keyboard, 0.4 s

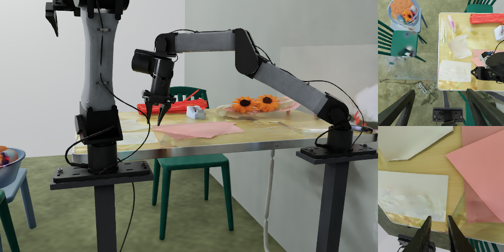R -109 210 1017, -19 98 -6, 96 20 21, 31. L -310 -52 936, -15 86 48, 95 0 31, 92. Camera 262, 0 22 98, 100 -1 0

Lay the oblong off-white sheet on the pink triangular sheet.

R> d1 f23 s3
